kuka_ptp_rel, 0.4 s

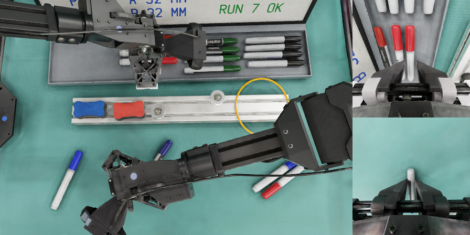R joints 14 54 -40 -1 79 -42, -135 74 13, 2 -4 -100, 56 83 -2, 14. L joints 13 24 11 14 57 4, 138 74 33, 19 7 -98, -98 -2 -19, 22. Camera -130 1 681, 20 0 -98, 0 -100 -1

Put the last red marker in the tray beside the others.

R: PTP_REL {A1 0.06, A2 -0.65, A3 -0.51, A4 0.07, A5 0.93, A6 0.03}
R: GRIP(28.3)
L: PTP_REL {A1 -1.38, A2 -5.70, A3 -0.65, A4 -1.98, A5 7.37, A6 -3.74}
L: GRIP(35.4)
